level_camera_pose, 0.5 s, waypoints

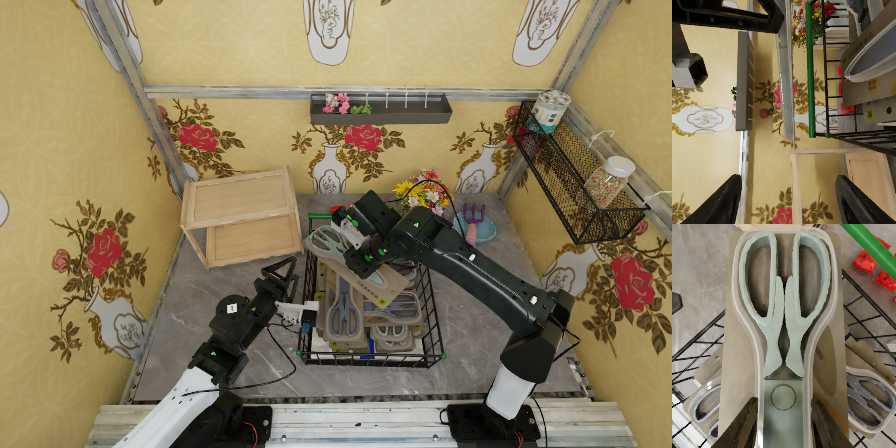R 45 627 414, -32 88 36, 71 -2 70, 37. L -99 643 393, 52 4 85, -2 100 -3, 68. Camera 884, 0 77 64, 100 0 0
R511657353468588536571498570037 L475661348552504585498600497068

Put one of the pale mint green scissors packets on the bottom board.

R508652355461586534565500576000 L488657346566500575500600501068
